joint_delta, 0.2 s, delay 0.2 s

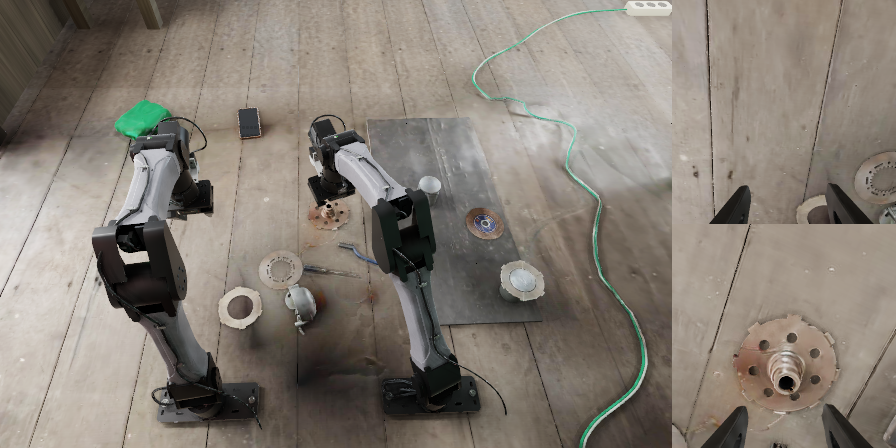R joints 23 133 122 -64 1 0, 470 -28 68, 22 8 -97, 39 -92 1, 54. L joints 7 107 97 -70 1 0, 385 281 129, 14 2 -99, 13 -99 0, 54. Camera -154 -9 891, 55 -3 -83, -3 -100 2

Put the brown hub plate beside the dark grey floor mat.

R500511451557502500501 L500500500500500500501
